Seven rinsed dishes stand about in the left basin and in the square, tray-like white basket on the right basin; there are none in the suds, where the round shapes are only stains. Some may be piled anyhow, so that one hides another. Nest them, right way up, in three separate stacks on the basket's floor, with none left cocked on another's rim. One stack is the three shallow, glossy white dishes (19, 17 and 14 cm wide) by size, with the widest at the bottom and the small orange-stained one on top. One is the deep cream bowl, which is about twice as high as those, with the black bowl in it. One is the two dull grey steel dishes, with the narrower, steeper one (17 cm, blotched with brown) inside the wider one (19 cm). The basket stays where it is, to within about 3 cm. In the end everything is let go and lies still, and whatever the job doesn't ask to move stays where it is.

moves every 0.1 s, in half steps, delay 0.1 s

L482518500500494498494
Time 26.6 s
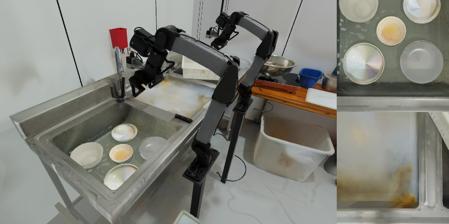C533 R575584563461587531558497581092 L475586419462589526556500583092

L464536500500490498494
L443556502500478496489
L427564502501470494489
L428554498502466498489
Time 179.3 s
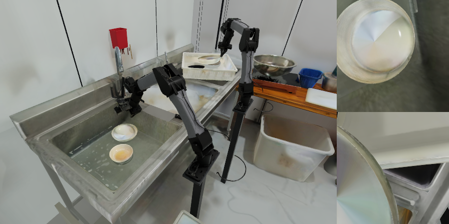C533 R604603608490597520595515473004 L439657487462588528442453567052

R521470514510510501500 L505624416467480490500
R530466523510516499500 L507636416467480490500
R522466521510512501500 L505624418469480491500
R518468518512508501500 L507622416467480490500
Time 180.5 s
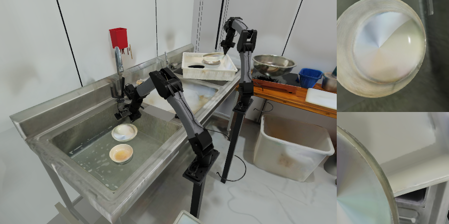C533 R615603618500597523586512451004 L438667487462588528442454567052

R545502549508526497500 L512604413469480491500
R551510552506528497500 L512602413469480491500
R551526548505526494500 L514602411467480488500
R548532540505522494500 L514602411467480488500
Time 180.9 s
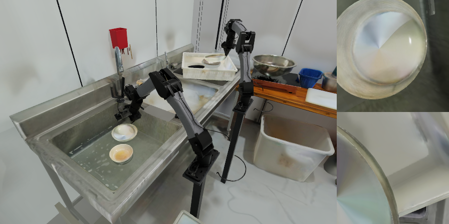C533 R621609626505598520578509439004 L438668487461588528442453567052

R540532537507518495500 L514602409467480488500
R528518533510510497500 L516602409467480488500
R525522533512504497500 L514602409467480488500
R521522532512500499500 L514602411467480488500
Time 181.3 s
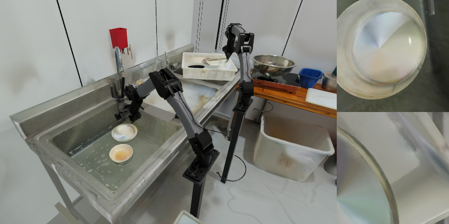C533 R625617628508598516573505432004 L438668487461588528442453567052

R519520530514498500500 L514602411467480488500
R519508532516498500500 L516602411467480488500
R515502530516496500500 L516602411467480488500
R511494527516496500500 L514602411467480488500
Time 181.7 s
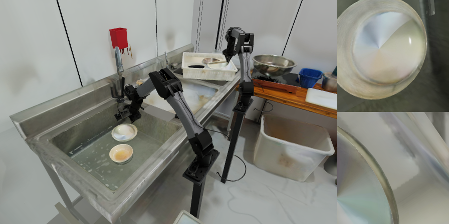C533 R627623630508598515572505431004 L438668487461588528442453567052

R508496523516494500500 L514602411467480488500
R508498519514494500500 L516602411467480488500
R508496517514494500500 L516602411467480488500
R508488519516494500500 L516602411467480488500
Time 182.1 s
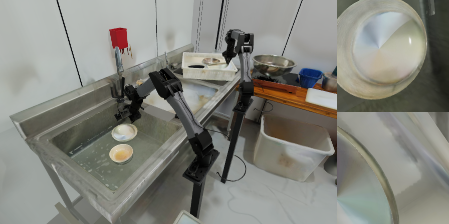C533 R627627630508599515572504431004 L438668487461588528442453567052

R508482519516494500500 L516602411467480488500
R508474517516494500500 L514602411467480488500
R508468517516494500500 L513592419469482489500
R508468515516494500500 L509562439477486493500
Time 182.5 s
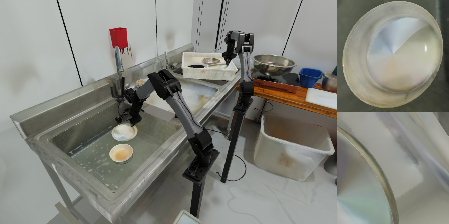C533 R627629631508598515572505431004 L439676482464591521438460567052

R509468513516494500500 L507534455482490498500
R507468513516494500500 L508528461482492498500
R507468511514494500500 L508528461484492498500
R507464513516494500500 L506524464484492498500
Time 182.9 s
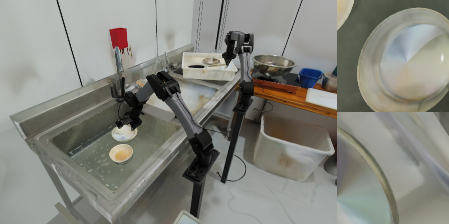C533 R627629631508599515572505430004 L439677481464591519437461567052

R507464513516494500500 L506524464484492498500
R507464513516494500500 L506524464484492498500
R507464513516494500500 L504524464484492498500
R507464511514494500500 L506524464484492498500
R507464511514494500500 L508524469486494496500
R507464509514494500500 L508524469486496496500
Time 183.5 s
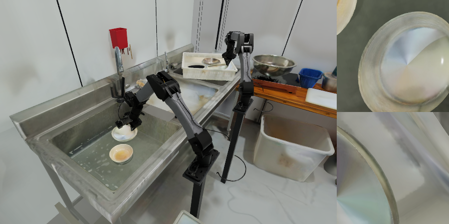C533 R627629631508598516572505430004 L438677480463591518436461566052

R505464509514494500500 L509524471486496496500
R505464509514494500500 L509524471486496496500
R505464509514494500500 L509524471486496496500
R503462508514494500500 L509524471486496496500
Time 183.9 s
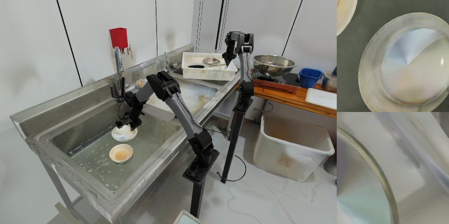C533 R627630632508598516572505430004 L438677480463591518436461566052

R505462507512494499500 L509524471486496496500
R505462507512494499500 L509522475489496495500
R505462507512494499500 L510522479491498495500
R503462506512494499500 L508514485494498497500
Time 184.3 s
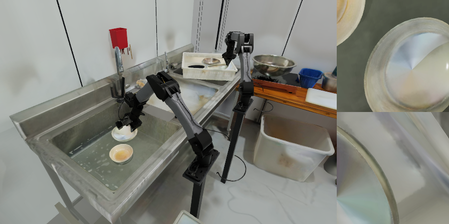C533 R627630632508598516572505430004 L439679478463592514435464567052

R505462507512494499500 L503508490
R505462507512494499500 L501504494
R505462507512494499500
R503462506512494499500
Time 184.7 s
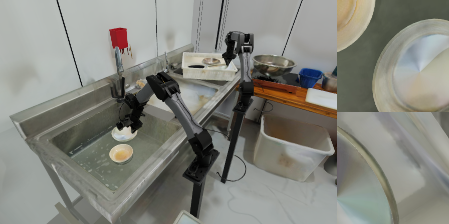C533 R627630632508598516572505430004 L439680477463592512435465568052

R505472507516492498500 L498518498
R507486507521492496500 L498534498
R507502507523492494500 L500556498
R509502513525492495500 L498566500
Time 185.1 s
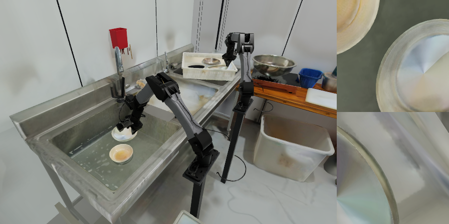C533 R628634629508598516573505432004 L440685476465593510434468568052

R507492525529494495500 L493554505506500503500
R507484529527494495500 L489540509508500505500
R507476529525496497500 L485528512509498507500
R506478523521496496500 L482522514509500507500
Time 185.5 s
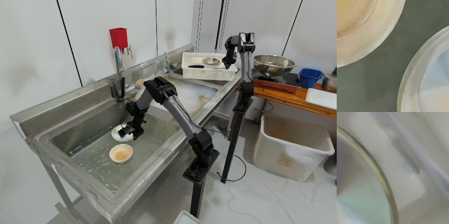C533 R628639630509597521574508433004 L441694474466594509434469568052

R506480517517496496500 L487522513508500505500
R507478513514496498500 L487514511508500505500
R505482511512496497500 L487510511508500505500
R505486507510496497500 L487506513508500505500
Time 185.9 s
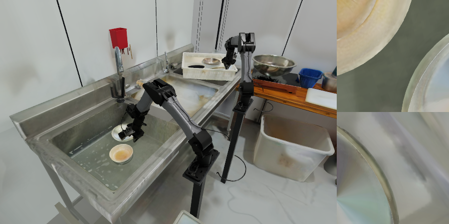C533 R628640632509597524574510433004 L441697474465593510434468568052

R504492504508496497500 L489510511506500505500
R504496502508496497500 L491514509506500503500
R504498502506496497500 L491512511506500503500
R504496500504496496500 L489504513506500505500
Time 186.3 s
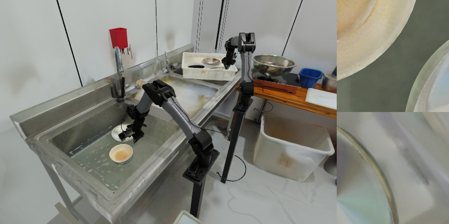C533 R628640632509596527574512433004 L441700474466593510434469568052

R504496498504496496500 L486498515508500505500
R504496498504496496500 L486494515508500505500
R504494498502496496500 L486494515508500505500
R504494496502496496500 L486494515506500505500
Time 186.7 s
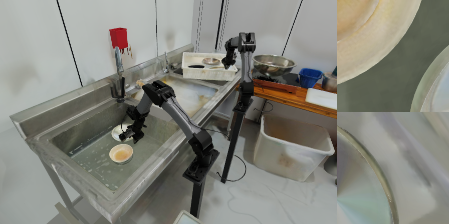C533 R628640633509596528574512433004 L441700474465593510434468568052

R504494496502496496500 L486494515506500505500
R504494496502496496500 L487494513506500505500
R504494496 L487494513506500505500
R504494496500496496500 L487494513506500505500
R504494496 L489494513506500505500
R504494496 L487494513506500505500
R504494496 L489496513506500505500
R504494496 L489496513506500505500
R505494494 L489496511506500505500
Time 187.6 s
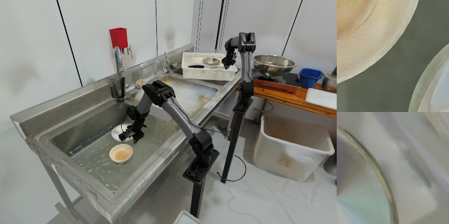C533 R628640633509596528574512434004 L441700474465593510434468568052

R503494494 L491496511506500503500
R503494494 L491496511
R503494494 L491496509
R503494494 L491496509
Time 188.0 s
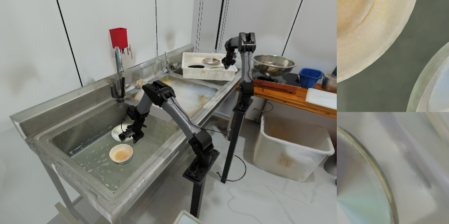C533 R628640633509595528575512435004 L441700475465593511434467568052

R503494494 L491496509
R503494494 L491496509
R503496494 L491496509
R503496494 L493496509
R500496496 L495496509
R500496496 L497496510
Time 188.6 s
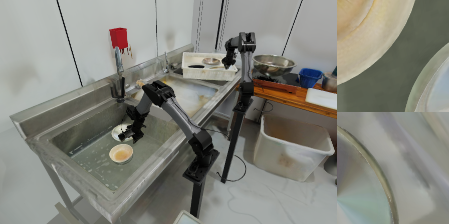C533 R628640633510595528575512435004 L440700475464593511434466567052

R500496496 L497496510
R500496496 L497498508
R500496496 L497498508
R500496496 L497498508
R500496496 L497496508
R500498496 L497496510
L497496508
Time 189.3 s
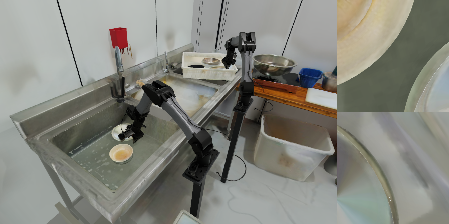C533 R628640632510595528575511435004 L440700475464593511434466567052

L497496508
L497496508
L497496508
R498498500502500502521 L497496508502500500494
R498498500500500502521 L497496508502500500494
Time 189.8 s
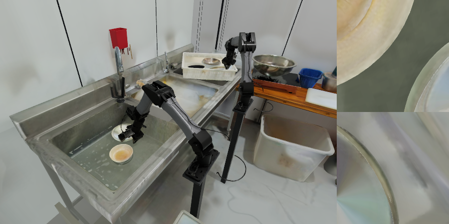C533 R629640632510595528575511435011 L440700475464592512434466567049

R498500502500500502513 L499496506502500500489
R498508502 L502498504500500500489
R498512502 L502500504500500500489
R498512502 L502500502500500500489
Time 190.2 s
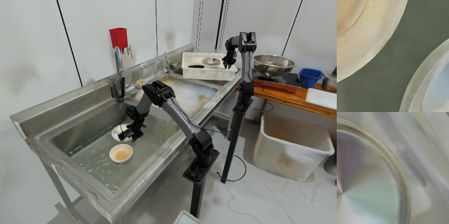C533 R629638632510595529575512435023 L439699475463592512434465567034

R498512502 L502500502500500500489
R498512502 L502500502500502500489
R498512502 L502498502500502500489
R498512502 L502500502500502500489
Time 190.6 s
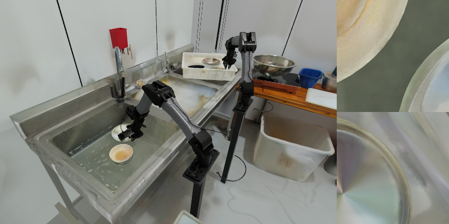C533 R629638632510595529575512435023 L439699475463592512434465567017

R498512502 L502500502500502500491
R498512502 L504500500500502498493
R498512502 L506502499498502498495
R498512502 L506502497498500498495
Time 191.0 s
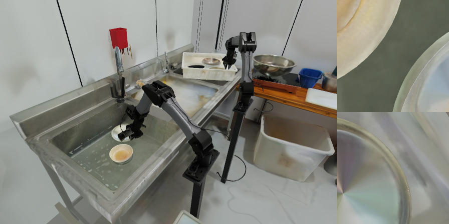C533 R629638632510595529575512435023 L439699476462592513435464566006

R498510502 L506502499498502498495
R498510502 L506502497498502498495
R498484498498500500506 L505476491498500498504
R497458494500500500506 L502450484
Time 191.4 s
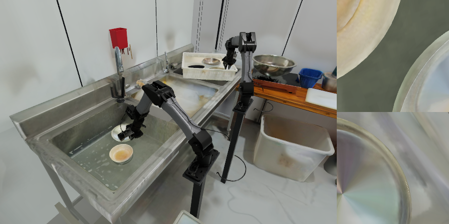C533 R629638632510595529575512435026 L439699476462592513435464566006

R492420485 L497408472
R487394472 L494366463
R471398455500492502500 L492344465
R457412437500486504500 L486332482505504507500
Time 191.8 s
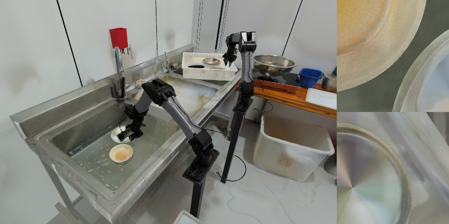C533 R629628632510595529575512435029 L439692469467594508431470566006

R444426423500482504500 L493340493507508509500
R449446436502484504500 L504380496504510504500
R445466432500480504500 L513392487502512502500
R444478427498478504500 L518392482500512500500
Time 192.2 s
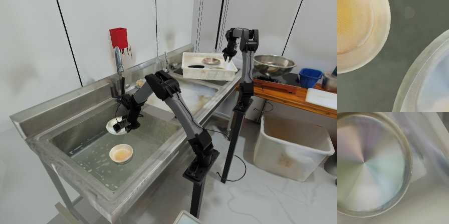C533 R622618624507595531579514440029 L437676468464593511432466566006

R434480422498472504500 L517376476502514502500
R444476439502476504500 L510380485506512505500
R445474437504474504533 L509374489507520507500
R445480434502474504533 L515374490505528507500
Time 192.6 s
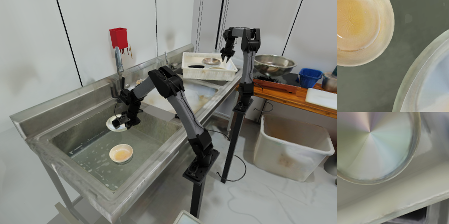C533 R615616615503595530584514448045 L439665465466593511434468568006

R436482424501470506516 L524372485504536504500
R446482440501474506500 L521390488504532504500
R447484438501472506500 L531390495504534504500
R443488431501470506500 L540392502504538504500
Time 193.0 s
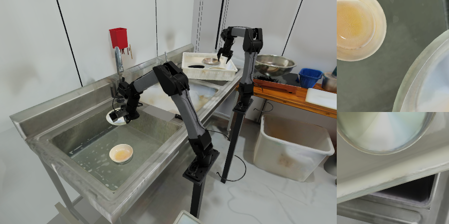C533 R607614607497595531589516458061 L441653462468593515442468575006

R433490418499466506500 L549386508504542504500
R447488436501472506500 L539396510508534505500
R449486438501472506500 L546400523509536507500
R447492432499470506500 L555406534509540507500
